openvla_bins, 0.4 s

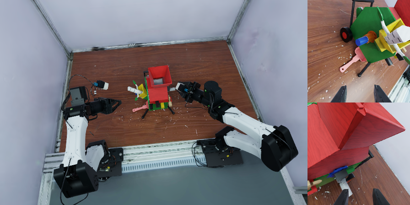R 129 -81 887, -72 -43 55, 42 -89 -15, 29. L -183 -1 857, 67 -20 71, 74 11 -66, 33. Camera 936, -2 -46 -89

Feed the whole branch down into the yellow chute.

128 128 128 128 128 128 84 122 141 167 153 134 164 99
